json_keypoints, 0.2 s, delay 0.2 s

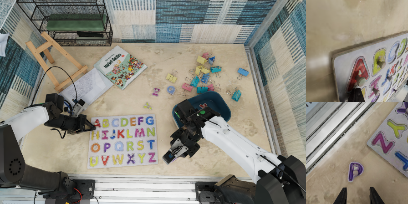R 141 -121 75, -34 36 -87, 73 69 0, 28. L 249 244 18, 3 -63 -77, 6 -77 63, 0. Camera 47 -41 791, 40 2 -92, 2 -100 -1
{"right": {"points": [181.4, -164.7, 179.2, 123.2, -137.9, 75.0, 158.2, -104.9, 75.0]}, "left": {"points": [245.5, 320.0, 110.9, 249.5, 236.2, 24.5, 248.2, 251.6, 11.8]}}

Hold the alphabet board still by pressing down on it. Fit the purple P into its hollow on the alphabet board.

{"right": {"points": [175.8, -163.0, 160.2, 116.7, -135.4, 56.7, 151.9, -103.2, 56.2]}, "left": {"points": [241.8, 320.9, 102.3, 243.0, 241.8, 11.5, 241.6, 257.9, -0.3]}}
